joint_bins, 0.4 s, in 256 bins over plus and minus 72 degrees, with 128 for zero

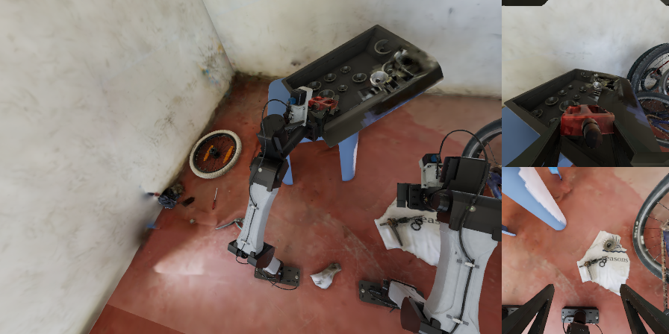R joints -12 77 99 -84 -7 -10, 276 -249 323, 49 2 -87, 0 -100 -2, 92. L joints -18 96 126 -31 15 0, 428 26 562, 84 -55 -2, -55 -84 1, 61. Camera -15 -5 998, 46 37 -81, 18 -93 -32

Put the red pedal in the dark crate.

128 128 128 128 128 128 255 125 136 142 115 124 129 152
